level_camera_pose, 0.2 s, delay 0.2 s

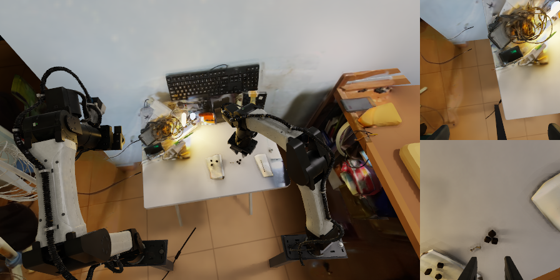R 111 793 464, 1 100 -3, 84 -3 -54, 28. L -330 547 370, 0 88 47, 100 -2 4, 94. Camera 848, -2 83 56, 100 2 0
R528698366501600497584497446028 L417637342500588547600498504094

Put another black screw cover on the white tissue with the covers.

R528702366500600498583499444028
